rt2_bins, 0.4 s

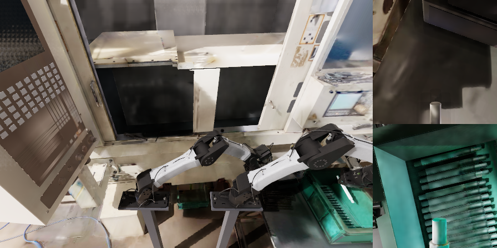R 50 -643 218, 39 -2 -92, -17 -98 -5, 12. L 218 -376 31, 17 -42 -89, -88 -48 6, 6. Camera -405 5 903, 78 1 -63, 1 -100 -1

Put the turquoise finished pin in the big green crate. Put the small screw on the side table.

0 116 107 41 128 129 141 255 128 128 111 129 129 128 255
